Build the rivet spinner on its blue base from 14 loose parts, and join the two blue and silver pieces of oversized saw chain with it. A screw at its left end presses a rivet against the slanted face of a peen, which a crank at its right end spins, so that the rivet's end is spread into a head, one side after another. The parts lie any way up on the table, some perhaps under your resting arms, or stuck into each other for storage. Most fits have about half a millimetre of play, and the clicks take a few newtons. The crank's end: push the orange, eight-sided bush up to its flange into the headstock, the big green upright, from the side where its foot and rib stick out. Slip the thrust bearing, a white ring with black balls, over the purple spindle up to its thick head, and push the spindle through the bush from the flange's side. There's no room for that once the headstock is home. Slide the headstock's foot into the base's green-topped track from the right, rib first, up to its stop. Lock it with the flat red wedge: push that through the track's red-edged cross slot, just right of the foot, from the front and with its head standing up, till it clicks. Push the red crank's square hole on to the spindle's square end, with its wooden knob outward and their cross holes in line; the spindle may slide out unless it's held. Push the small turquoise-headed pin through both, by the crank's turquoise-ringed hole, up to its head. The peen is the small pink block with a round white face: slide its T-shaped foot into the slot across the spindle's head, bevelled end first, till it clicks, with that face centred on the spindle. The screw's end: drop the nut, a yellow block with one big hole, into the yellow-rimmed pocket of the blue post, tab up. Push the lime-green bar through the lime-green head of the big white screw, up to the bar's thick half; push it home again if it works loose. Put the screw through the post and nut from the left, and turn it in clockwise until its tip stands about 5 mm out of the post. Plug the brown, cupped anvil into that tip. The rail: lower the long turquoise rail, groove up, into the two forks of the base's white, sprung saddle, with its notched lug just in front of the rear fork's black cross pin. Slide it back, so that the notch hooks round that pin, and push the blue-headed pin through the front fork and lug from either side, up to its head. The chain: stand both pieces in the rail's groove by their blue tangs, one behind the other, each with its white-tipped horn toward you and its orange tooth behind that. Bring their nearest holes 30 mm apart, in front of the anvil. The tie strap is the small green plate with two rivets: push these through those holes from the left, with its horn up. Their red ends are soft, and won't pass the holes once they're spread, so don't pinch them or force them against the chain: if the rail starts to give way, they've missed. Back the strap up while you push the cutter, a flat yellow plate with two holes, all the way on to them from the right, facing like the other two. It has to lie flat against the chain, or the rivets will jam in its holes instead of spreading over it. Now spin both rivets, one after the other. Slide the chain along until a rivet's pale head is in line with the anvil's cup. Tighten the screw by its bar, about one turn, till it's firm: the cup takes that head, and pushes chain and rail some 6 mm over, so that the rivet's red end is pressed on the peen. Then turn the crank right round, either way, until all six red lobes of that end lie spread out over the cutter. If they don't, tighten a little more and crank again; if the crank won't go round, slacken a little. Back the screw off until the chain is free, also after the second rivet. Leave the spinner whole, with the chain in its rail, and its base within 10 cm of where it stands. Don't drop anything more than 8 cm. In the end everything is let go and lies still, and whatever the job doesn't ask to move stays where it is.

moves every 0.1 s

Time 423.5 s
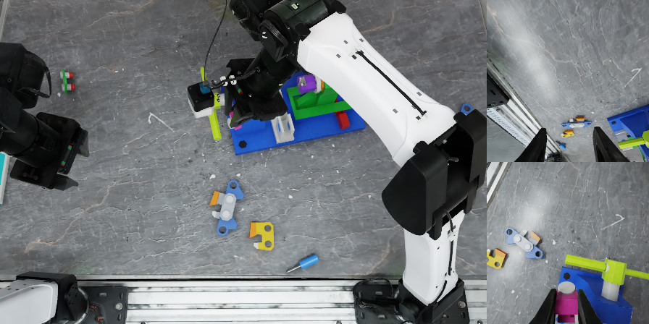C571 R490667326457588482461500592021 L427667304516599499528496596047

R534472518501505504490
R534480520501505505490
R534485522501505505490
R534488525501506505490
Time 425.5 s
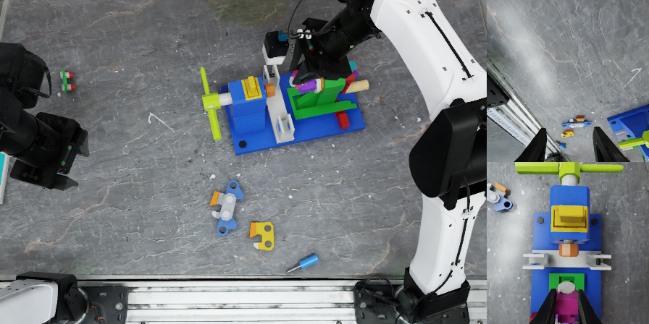C571 R517672347454588492478498598022 L427667304516599499528496596047

R500496501501500505490
R500496501500500505490
R500494501500500505490
R500492501501500505490
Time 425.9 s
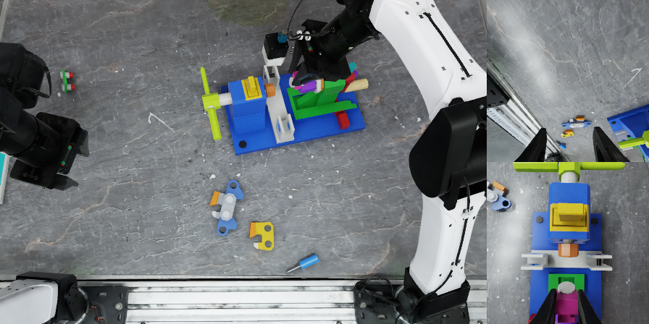C571 R517673347453588492478498598022 L427667304516599499528496596047

R500492501501500505490
R500492500501500504490
R499493499500500503490
R499494499
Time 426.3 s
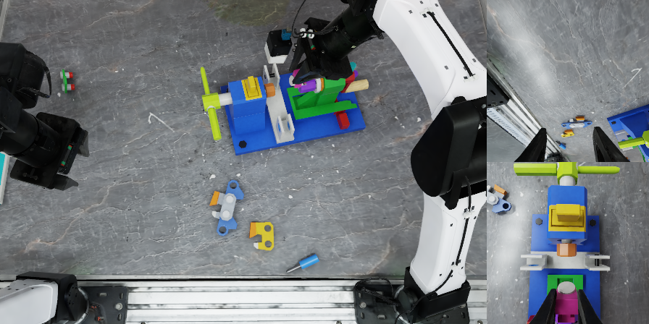C571 R517672348451587492479497598022 L427667304516599499528496596047

R499495499
R500495499
R500496499
R501496499
R501496499
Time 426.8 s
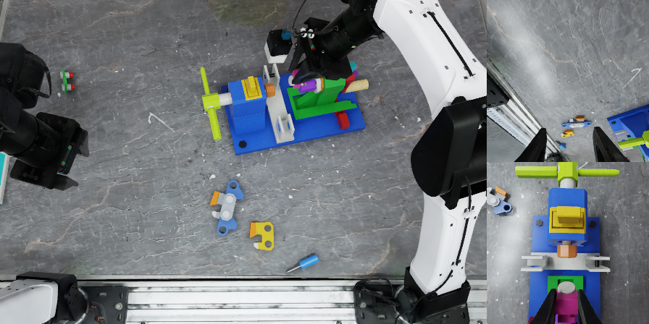C571 R517672347450586491478497598022 L427667304516599499528496596047

R501496500
R500496500
R500496501
R500496501
